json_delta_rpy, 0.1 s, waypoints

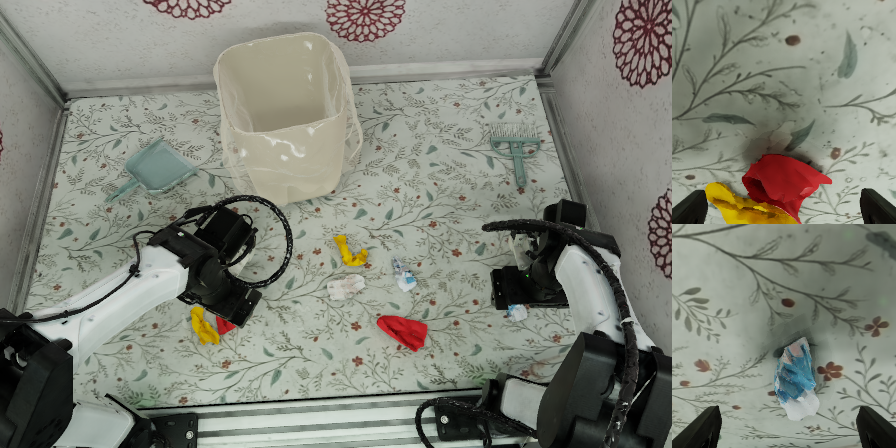R 191 -376 48, 0 0 -100, -4 -100 0, 80. L 217 157 46, 1 0 -100, -49 -87 0, 91. Camera -38 -37 888, 43 -2 -90, -6 -100 -1

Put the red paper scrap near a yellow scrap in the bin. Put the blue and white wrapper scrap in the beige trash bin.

{"right": {"position": {"x": 1.3, "y": -6.2, "z": -42.4}, "rotation": {"roll": -0.2, "pitch": 0.3, "yaw": 0.3}, "grip": 0.86}, "left": {"position": {"x": -0.8, "y": -1.8, "z": -40.9}, "rotation": {"roll": 0.0, "pitch": 0.0, "yaw": -0.1}, "grip": 0.99}}
